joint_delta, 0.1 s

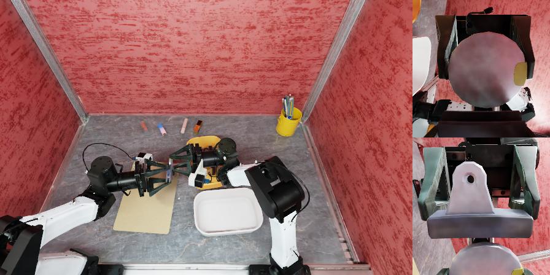R joints 29 115 57 71 -70 -63, 309 44 219, -16 99 5, 24 -2 97, 50. L joints -19 75 27 43 59 -100, 254 65 229, 21 -98 -5, 24 0 97, 58. Camera -128 -62 888, 63 0 -77, 0 -100 0

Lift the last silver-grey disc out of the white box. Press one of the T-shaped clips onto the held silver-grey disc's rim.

R505502499517491518494 L498498497506477506459
